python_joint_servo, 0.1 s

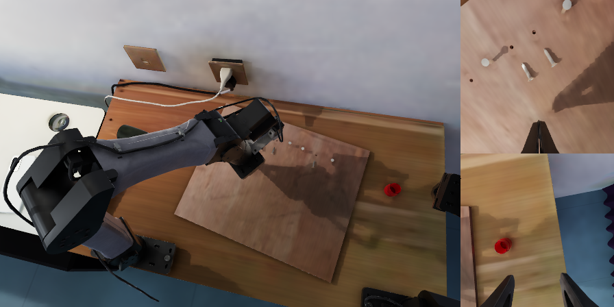R joints -5 64 48 -54 3 5, 236 -330 125, 32 -6 -95, -17 -99 0, 51. L joints -41 100 60 -36 1 1, 265 83 40, 17 -16 -97, -67 -74 1, 3. Camera 46 12 738, 31 16 -94, 21 -97 -10
right.servo_j([-0.079, 1.120, 0.836, -0.946, 0.048, 0.089])
right.gripper.move(0.051)
left.servo_j([-0.714, 1.742, 1.052, -0.633, 0.023, 0.012])
left.gripper.move(0.003)

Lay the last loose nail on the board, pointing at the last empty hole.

right.gripper.move(0.052)
left.servo_j([-0.664, 1.668, 1.000, -0.531, -0.039, -0.199])
left.gripper.move(0.000)
